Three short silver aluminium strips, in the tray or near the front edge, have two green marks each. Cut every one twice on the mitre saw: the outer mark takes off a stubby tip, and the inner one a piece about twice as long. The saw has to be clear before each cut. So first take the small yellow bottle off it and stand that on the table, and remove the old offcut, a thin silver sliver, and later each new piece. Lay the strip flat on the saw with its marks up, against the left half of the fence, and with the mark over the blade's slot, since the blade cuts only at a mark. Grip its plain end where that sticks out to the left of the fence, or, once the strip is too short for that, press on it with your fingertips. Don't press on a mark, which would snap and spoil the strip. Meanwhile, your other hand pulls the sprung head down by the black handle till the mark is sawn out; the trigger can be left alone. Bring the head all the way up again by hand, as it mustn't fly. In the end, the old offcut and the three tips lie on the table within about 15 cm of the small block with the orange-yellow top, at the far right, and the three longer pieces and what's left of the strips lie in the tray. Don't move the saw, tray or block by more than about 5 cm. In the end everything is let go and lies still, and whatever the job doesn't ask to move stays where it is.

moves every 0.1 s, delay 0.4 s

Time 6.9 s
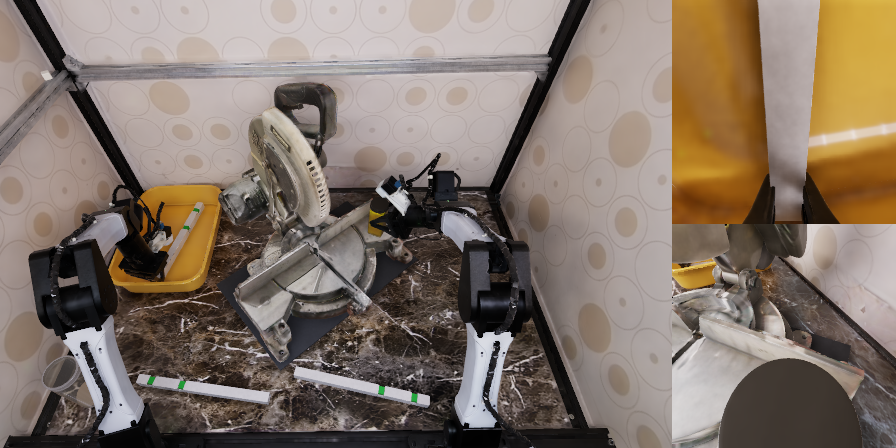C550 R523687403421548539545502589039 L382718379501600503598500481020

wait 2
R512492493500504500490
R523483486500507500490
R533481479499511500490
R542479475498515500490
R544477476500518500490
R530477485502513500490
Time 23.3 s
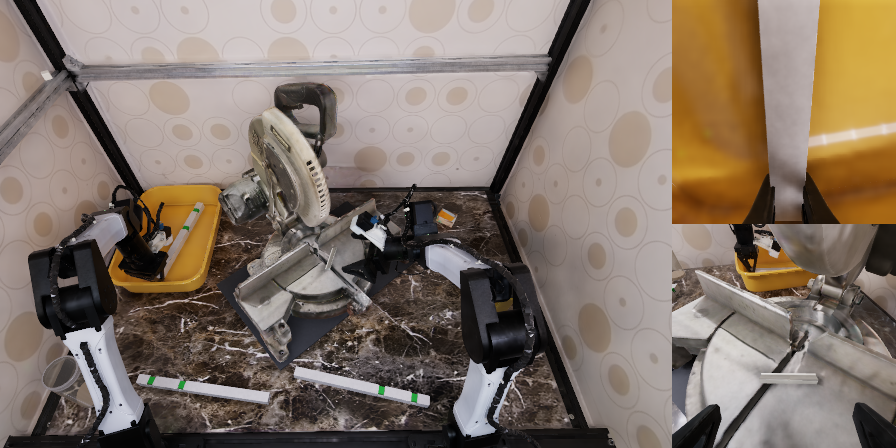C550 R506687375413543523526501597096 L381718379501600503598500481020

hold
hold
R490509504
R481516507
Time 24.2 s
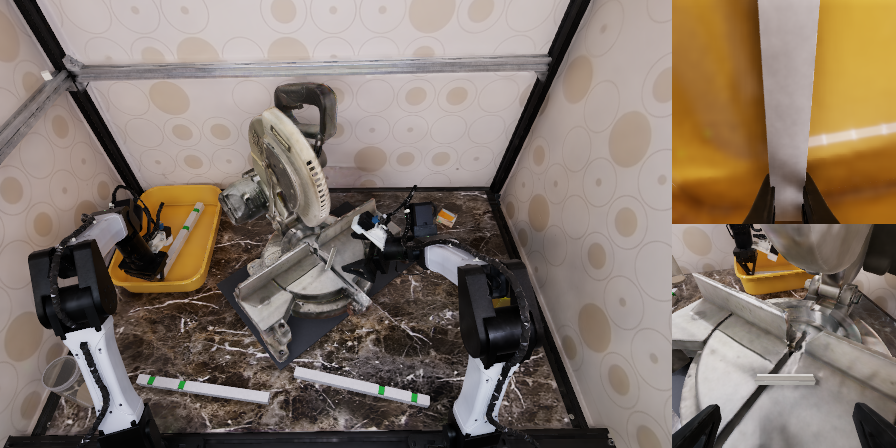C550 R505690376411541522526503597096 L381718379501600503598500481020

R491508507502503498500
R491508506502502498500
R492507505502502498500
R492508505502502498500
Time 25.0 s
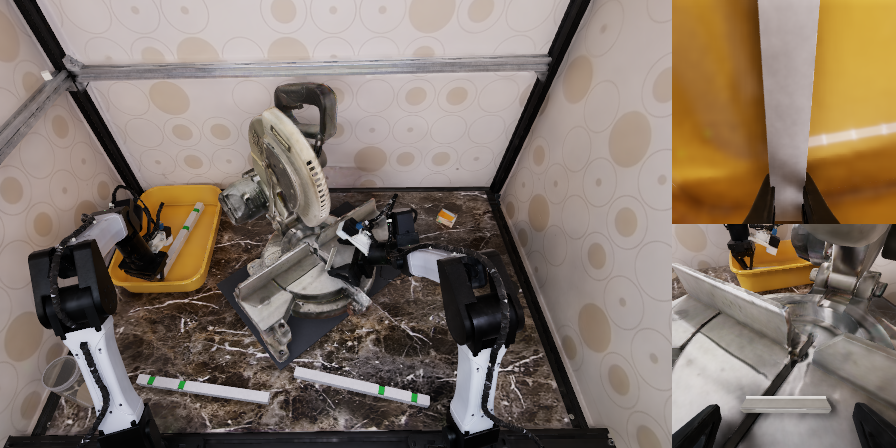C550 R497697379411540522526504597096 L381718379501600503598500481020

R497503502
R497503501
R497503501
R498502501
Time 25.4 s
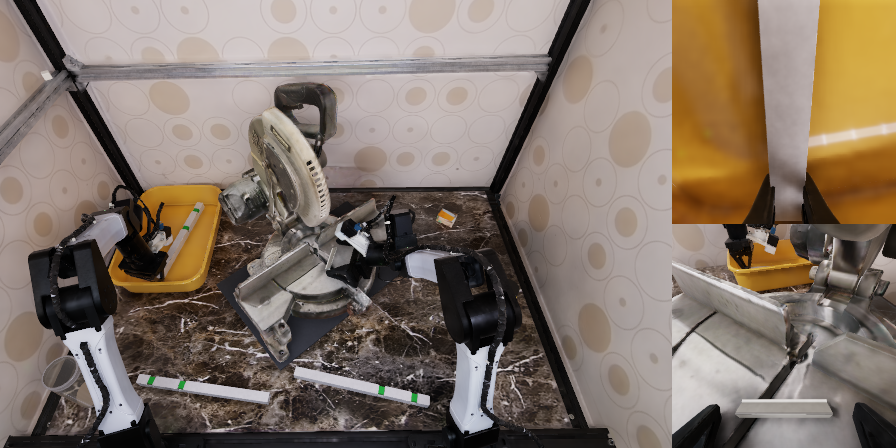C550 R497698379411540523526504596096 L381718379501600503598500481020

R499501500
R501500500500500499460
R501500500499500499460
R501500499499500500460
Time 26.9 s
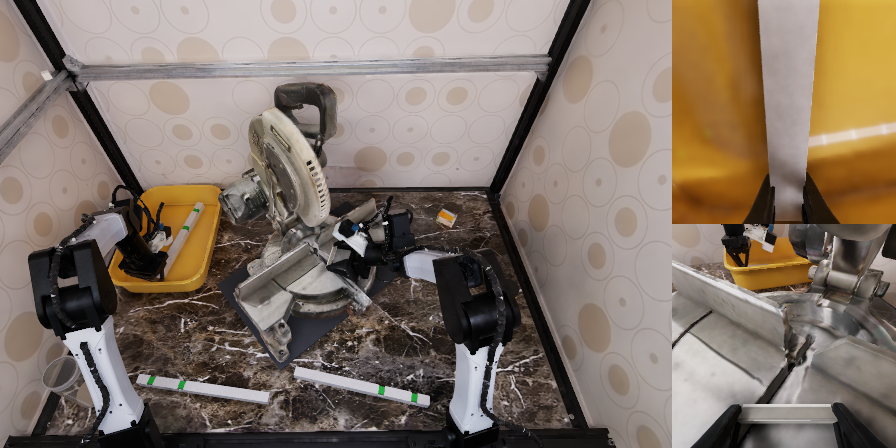C550 R496698379412541524527502596065 L381718379501600503598500481020

R535480493503502502490
R538475493504503503490
R541476503505509503490
R540479509506514504490
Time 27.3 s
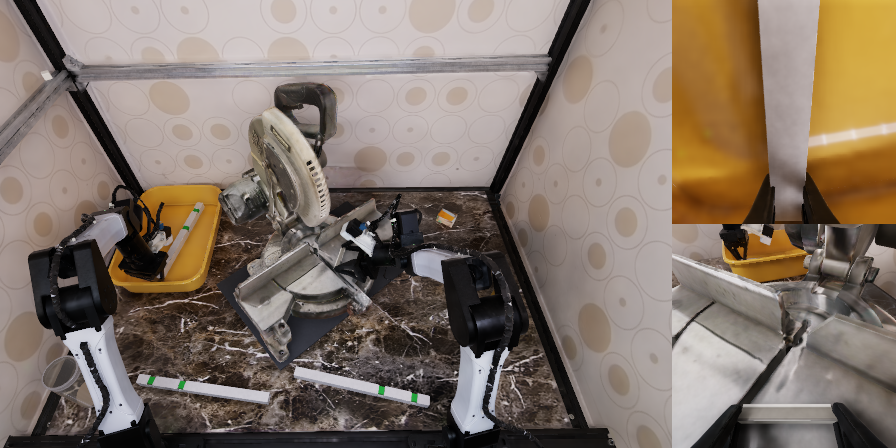C550 R502698378414544524529505596065 L381718379501600503598500481020

R527483509506511504490
R525484515507513503490 L500485501
R527482521509516502490 L500470501
R527481521509516501490 L500465502
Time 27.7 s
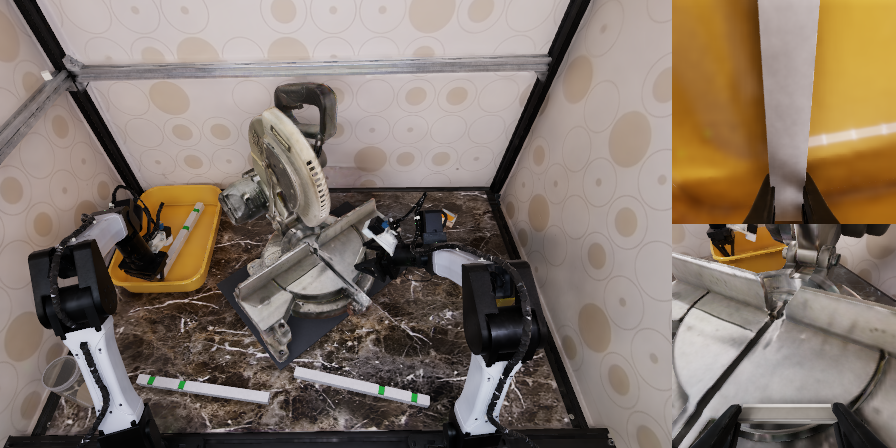C550 R515695378417546531538506592065 L381718379501600503598500481020

R529479522509516501490 L501458501
R527478523510515501490 L502454498
R527479522510515501490 L502451496
R521481517509512501490 L502463496
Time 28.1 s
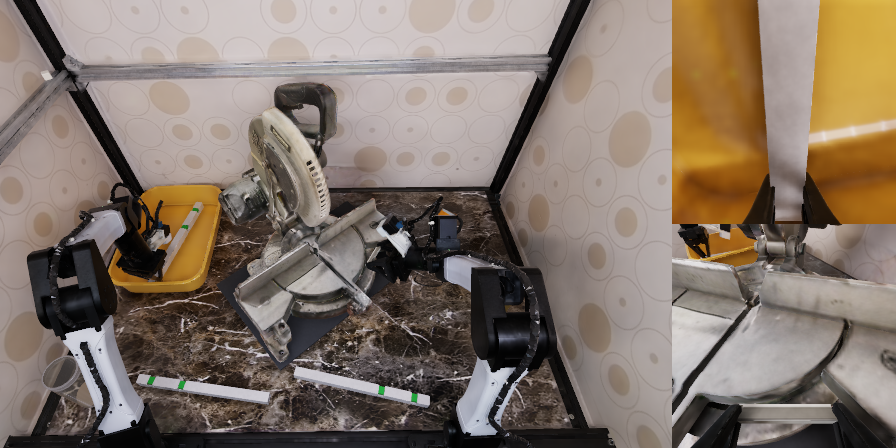C550 R523696380421546541550509586065 L381714379501600502598500481020

R521480517510512501490 L507468485500499499490
R523478519510513501490 L511472474499497499490
R527478520510515501490 L514470468499496499490
R530477521510516501490 L517476463500494499490
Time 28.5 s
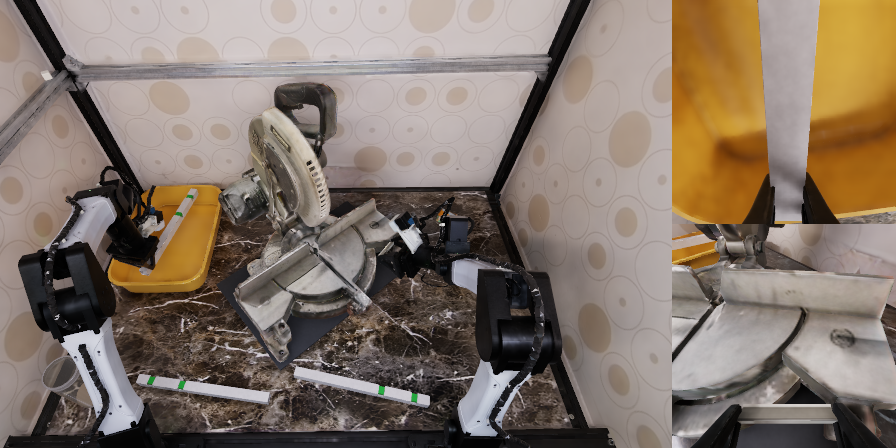C550 R530696384429547552562508578065 L381701379500600503598501481020

R530478521510516500490 L519484461500494499490
R530478521511516500490 L521492459500493499490
R522478518511512500490 L515498473500495499490
R523479517510512500490 L514498476501494499490
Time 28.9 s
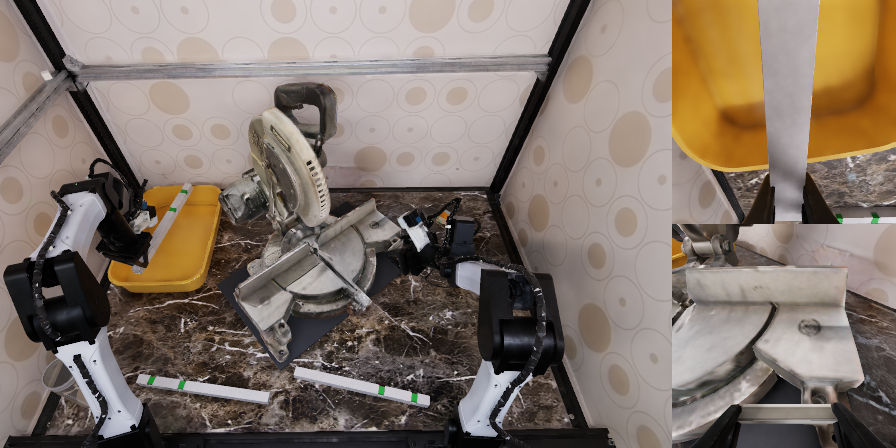C550 R536697387436548560571508569065 L383691372500600503599501484020

R524480518510513500490 L514498475502494499490
R529481519510515500490 L518498466502493499490
R523481517510512500490 L514496476503495500490
R524484517509512500490 L514495478503494500490
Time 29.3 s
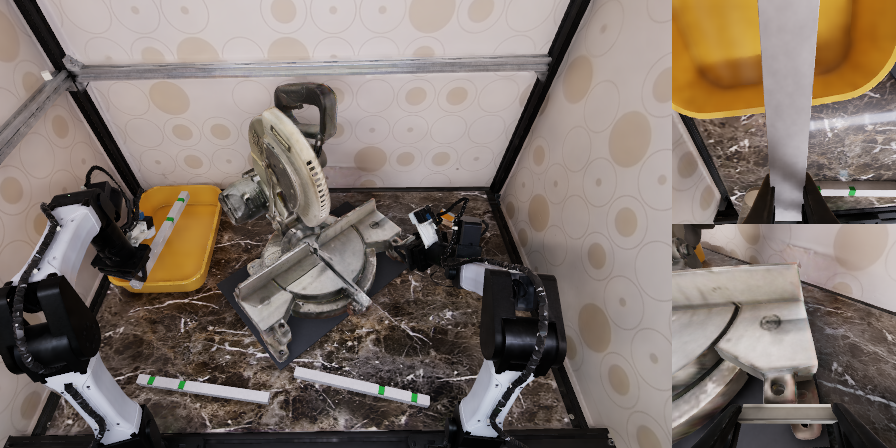C550 R543697391445548569580507559065 L389686359500600502599500488020

R525486517509513500490 L514497475502494500490
R529487519509515500490 L517500466500493499490
R524488517509512500490 L513499474501494499490
R524491517508513500490 L514497474501495499490
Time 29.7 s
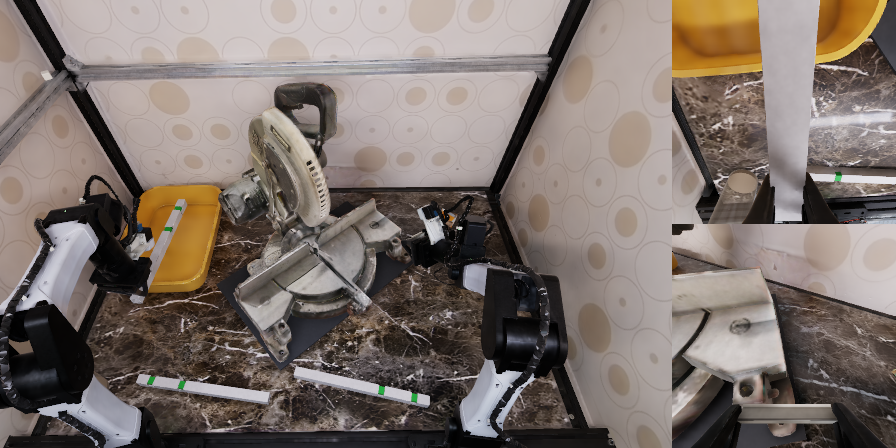C550 R548696395454548575587506550065 L393683349500600504600501493020

R526492518508514500490 L515499471500495499490
R530492519508515500490 L519500463499495499490
R525490517508512500490 L514500471499496499490
R527489519509514500490 L516500472499501499490
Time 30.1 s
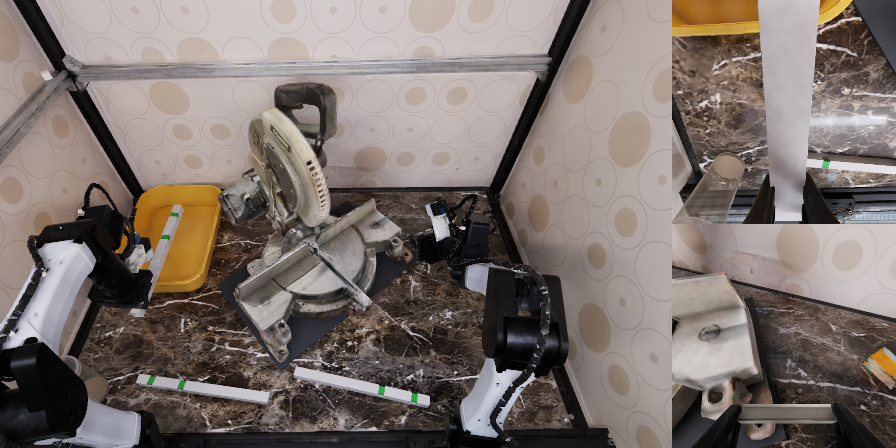C550 R554696398463547580592504539065 L398681340499600506600501498020

R529487521510515500490 L519502472499506499490
R531486523510516500490 L522503469498509499490
R537487526510519499490 L521502472499514500490
R542485530511522499490 L519503479499518500490
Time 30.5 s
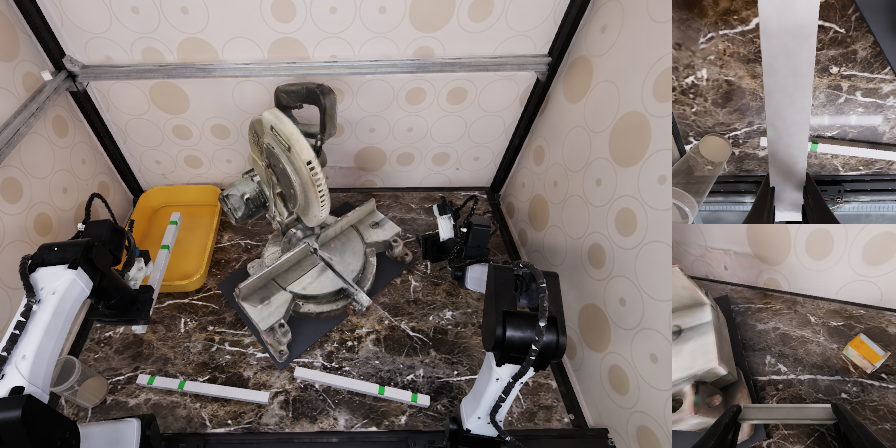C550 R560699400473549583596504528065 L403678330499600508600501500020

R546485532512524499490 L518506485498522500490
R548486531512525499490 L517508489498525500490
R549487530512526498490 L519508497498526500490
R549486530513526498490 L522508502499527500490
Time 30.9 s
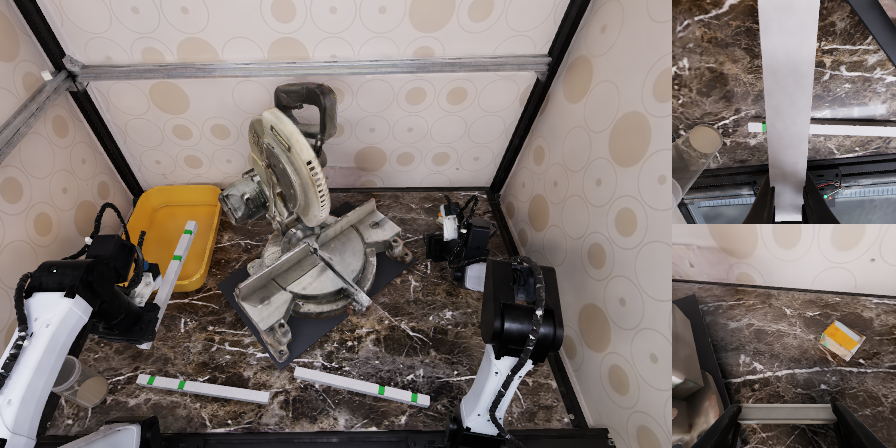C550 R566703403486551585599504514065 L410677320500600509599501488020

R550486530513526498490 L527509513499528500490
R550487529513526498490 L530511522499528500490
R549487527512526498490 L534511532500526499490
R548488526512525498490 L536508540502525498490
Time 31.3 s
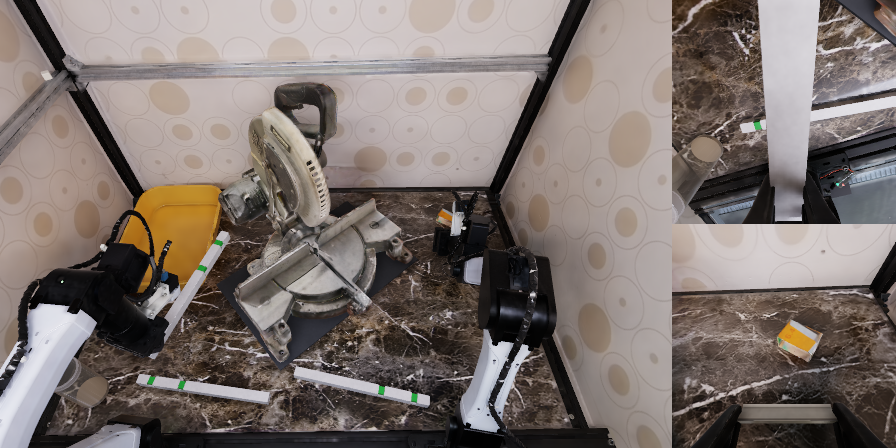C550 R577707409505551586600502493065 L415677316502600508593501465020

R539486521512520499490 L530504536504519497490
R536490518511518499490 L531508536504515497490
R535495517510518499490 L532514535503513497490
R532495517509516499490 L530514533502511497490
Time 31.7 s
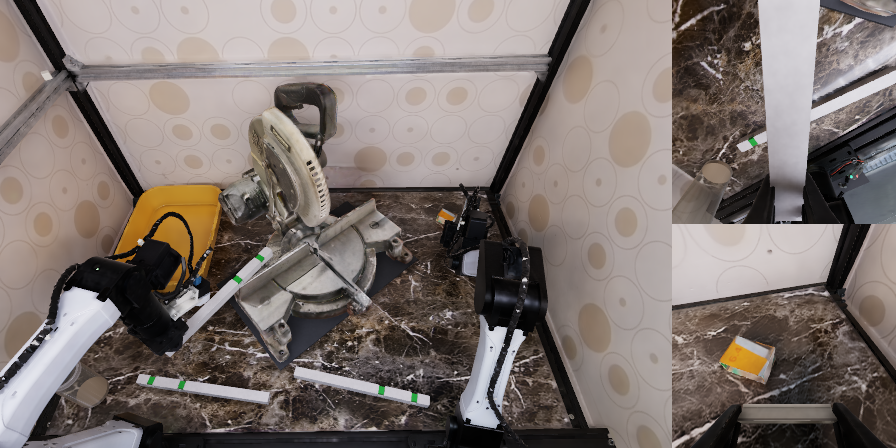C550 R588711416526550583595500470065 L423680319501600502580500440020

R529501516509513499490 L528518533502507497490
R525503513508511499490 L525517530502504497490
R523503513509509499490 L525517527502502497490
R518497511509507499490 L520512522502501497490
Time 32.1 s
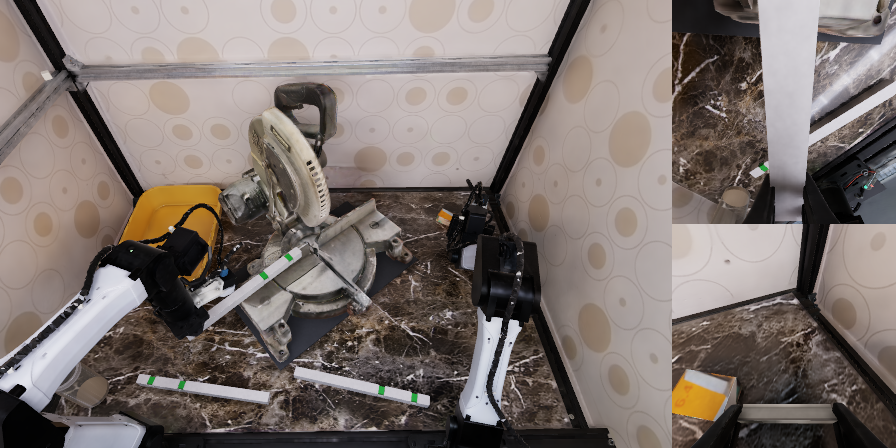C550 R596713421540548579590499455065 L431683327502600502569501428020

R515492511510505499490 L517511519502500497490
R514489511510504499490 L516509518502500497490
R513492512510503499490 L516510517
R513493511509503499490 L515511516
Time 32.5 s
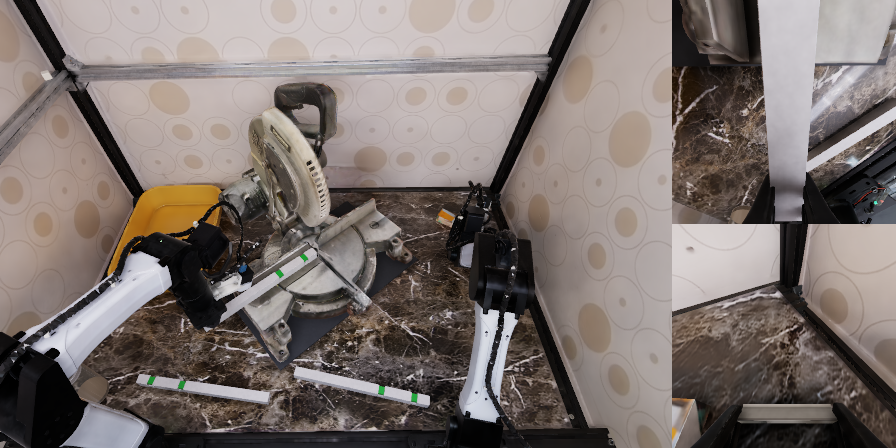C550 R601719423546549574586498448065 L436688333501600501565500424020

R512494509509503499490 L514510515
R511496508508503499490 L514509514501499498490
R510498508508503499490 L514509514
R511499507507503499490 L514509514
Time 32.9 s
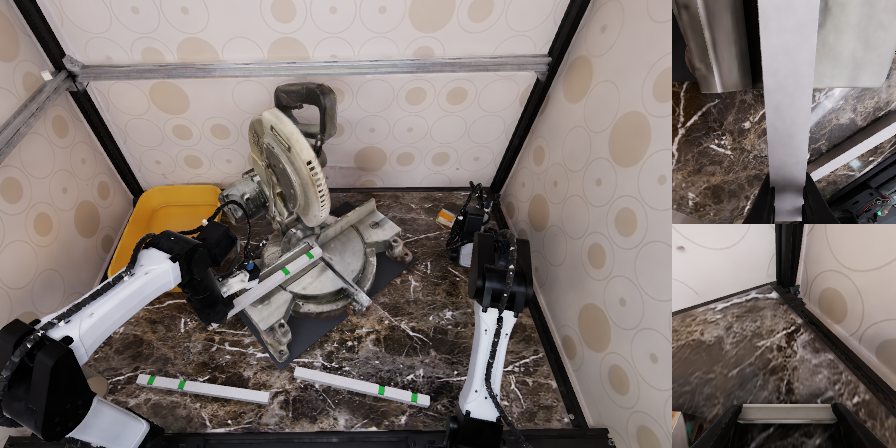C550 R602720425547548574585499447065 L438690336502600502565500424020

R510500506507502499490 L511508512
R509499504506502499490 L509506511
R509499504505502499490 L508505509
R509499503505502500490 L508504508
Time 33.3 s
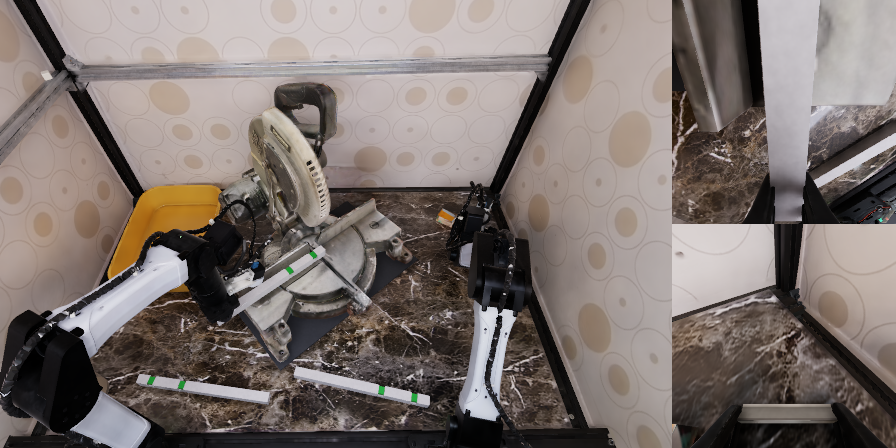C550 R603720426548546575584500446065 L440692338502600502565500424020

R509499503505502500490 L508505508
R508499503504502500490 L508505508
R505499502503501500490 L507504507
R503499501 L505502504
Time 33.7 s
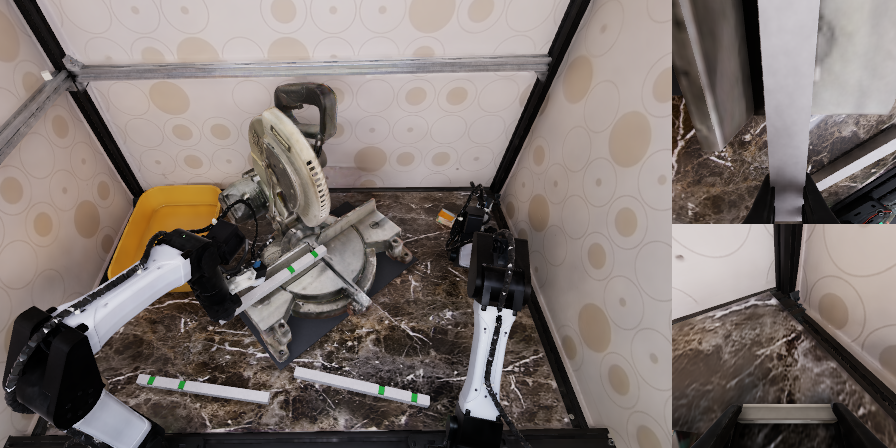C550 R603720426548545575584500446065 L441693339502600502565500424020

L503500502
L502499500
hold
hold
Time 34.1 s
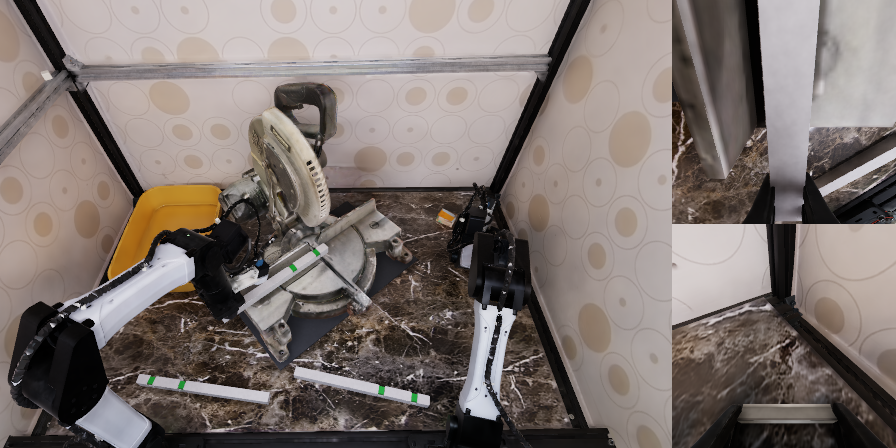C550 R605720427549542576584502445065 L442694341502600503565501424020

hold
hold
hold
R499499500500500500518
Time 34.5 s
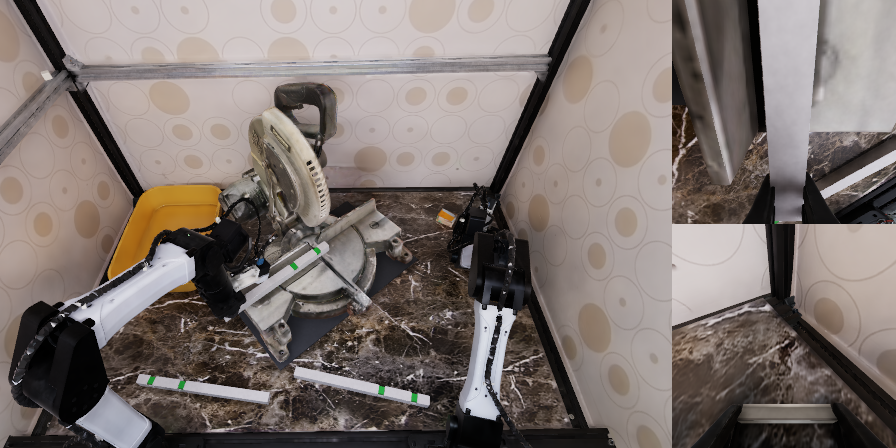C550 R605720427549542576583502445065 L443694341503600503565500424020

R499499500500500500518
R499500500500500500516
hold
hold
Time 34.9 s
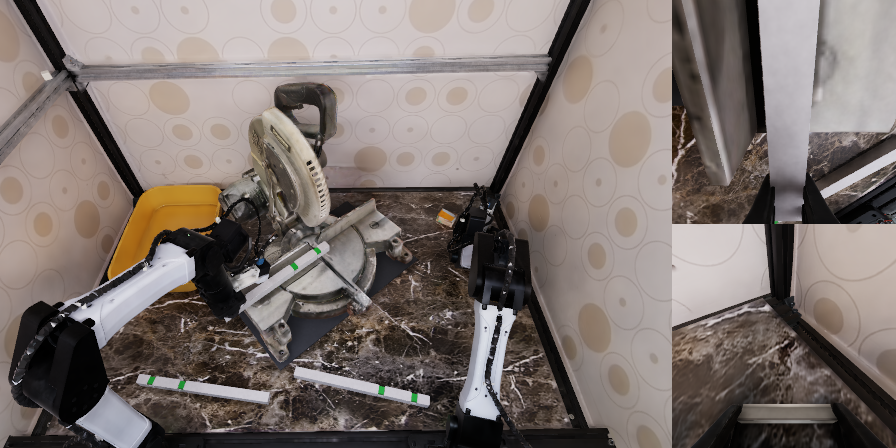C550 R606720427549542576583502445066 L443694341503600503565500424020

hold
R493489492
R486478485500499500500
R482471480
R477461481502496500500
R471449489506493499500
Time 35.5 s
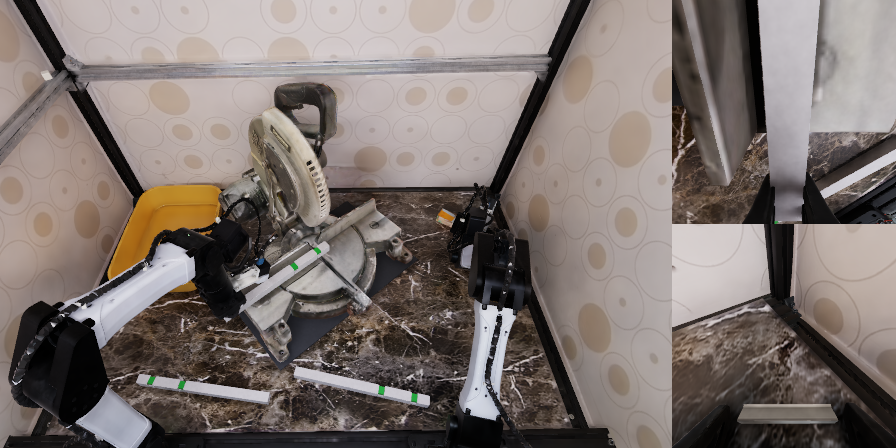C550 R606720427549542576583502445082 L443694341503600503565500424020

R466440493509490499500
R473447499509492499500
R472448501509490498500
R470449499509489498500
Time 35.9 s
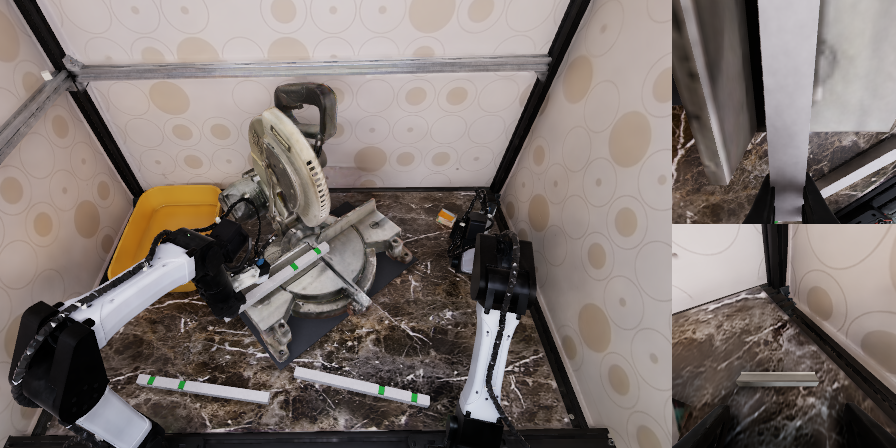C550 R603719420549545575584501445082 L443694341503600503565500424020

R464447496509486499500
R470450499509488498500
R470445500510488498482
R468447498510487498482
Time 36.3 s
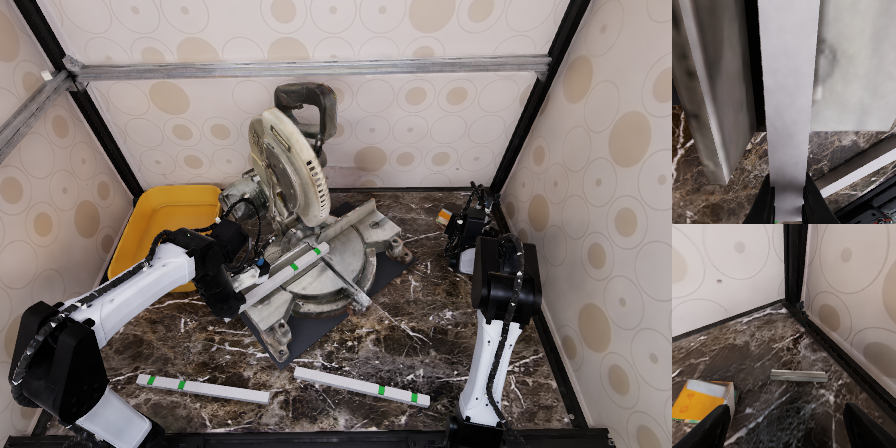C550 R596709418543542580587504451082 L443694341503600503565500424020

R463446494510485498490
R468453496509488498500
R468451496509487498500
R466451494509487498500
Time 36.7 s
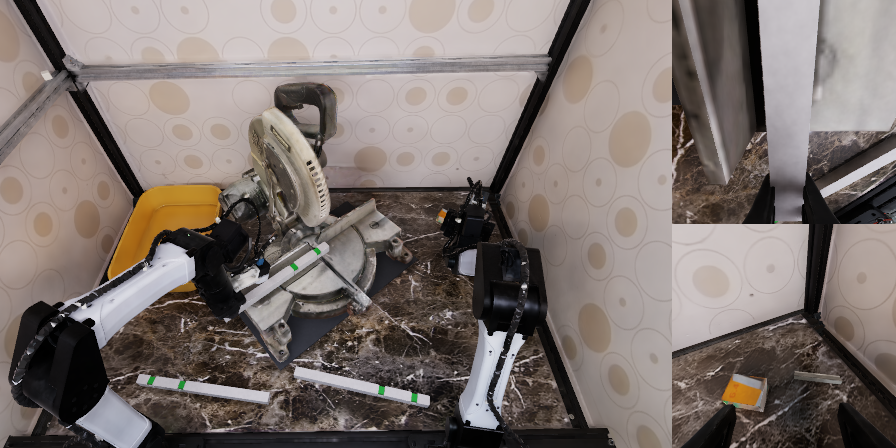C550 R589699416536538585591507459069 L443694341503600503565500424020

R462448491509485498500
R468454493508488498500
R468454493508488498500
R467456491507487498500
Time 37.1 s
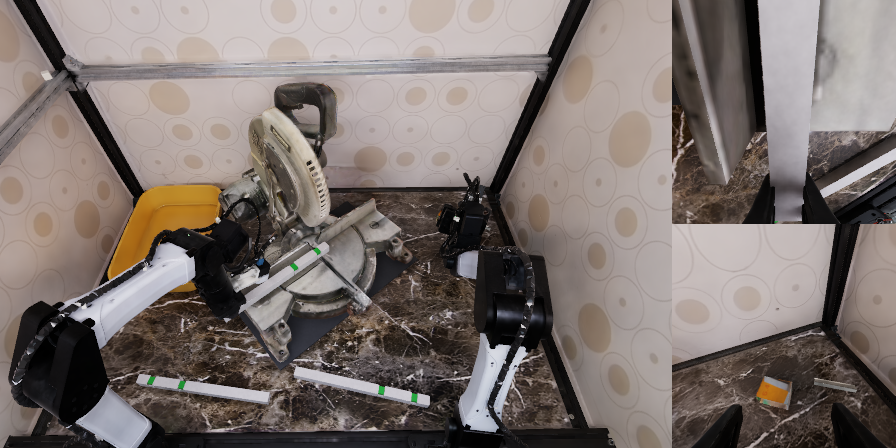C550 R581690415527534590594510468064 L443694341503600503565500424020

R463454489507485498500
R468459490506488497500
R468457489507488497500
R466458488506487498500
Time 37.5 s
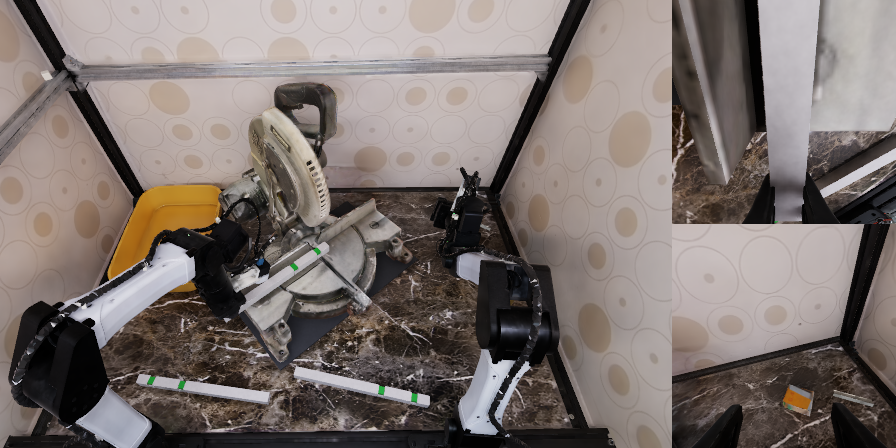C550 R574680413518528594597512478064 L443694341503600503565500424020

R462454487507485498500
R469459488507488498500
R468456489508488498500
R467454488508487498500
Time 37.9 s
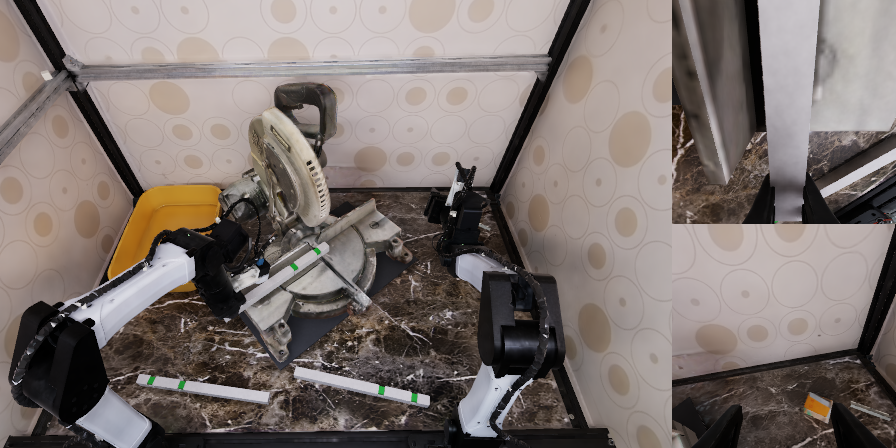C550 R566671412508524597599513488064 L443694341503600503565500424020

R463448487509485498500
R469449489509488498500
R469443489511488498500
R467442488511487498500
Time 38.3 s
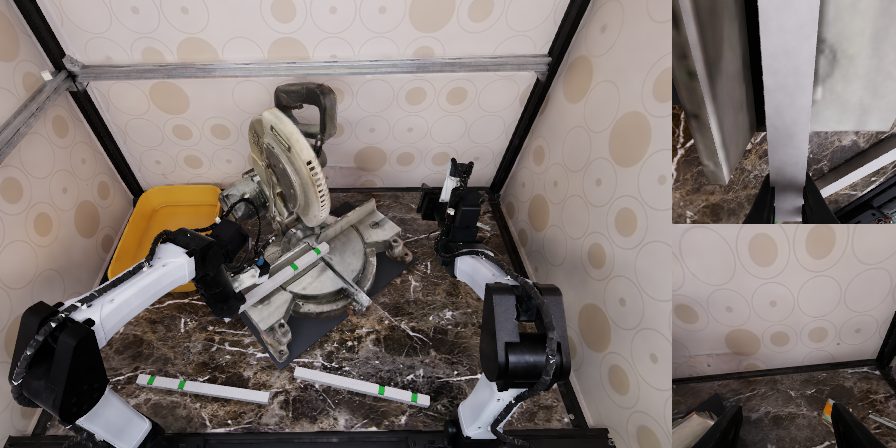C550 R558664409499521598599513498064 L443694341503600503565500424020

R463440486511485498500
R469447487510488498500
R469445486511488498500
R468445484511487498500
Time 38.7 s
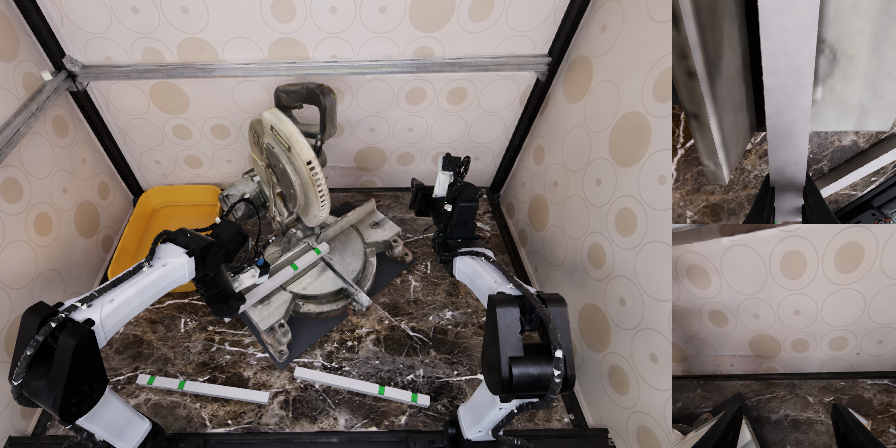C550 R551657407489518598599514509064 L443694341503600503565500424020

R464441483511486499500
R471446484511488499500
R470444483511488499500
R469444482511487499500
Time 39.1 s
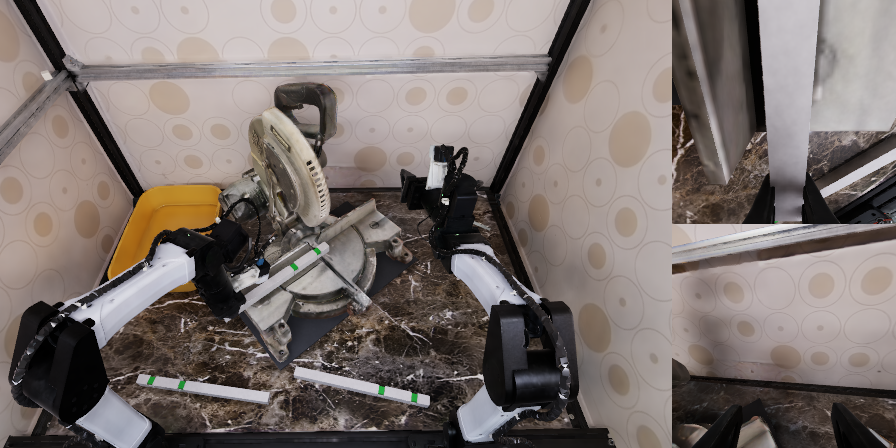C550 R543648406479513597597514519064 L443694341503600503565500424020

R464441480511486499500
R471448481510488498500
R471448479511488498500
R471447479511488498500
